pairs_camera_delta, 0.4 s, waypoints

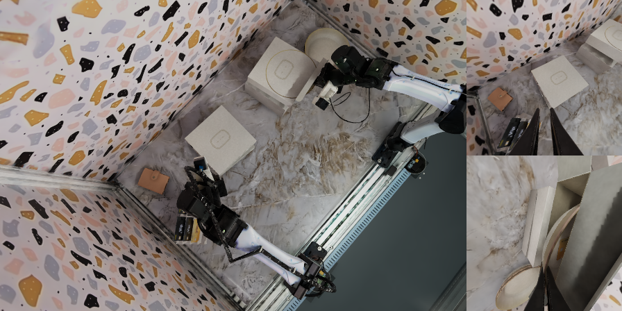R 302 -271 1059, -52 -8 85, -77 -39 -50, 3. L -86 54 898, -17 -60 78, 97 -25 2, 16. Camera 1164, 0 -16 -99

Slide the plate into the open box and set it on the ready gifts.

R: position x=-1 y=+6 z=+17 rotation rx=+0.0 ry=+0.7 rz=+2.5 grip=-3 | L: position x=+34 y=-43 z=+18 rotation rx=+3.4 ry=+0.6 rz=+4.8 grip=+1
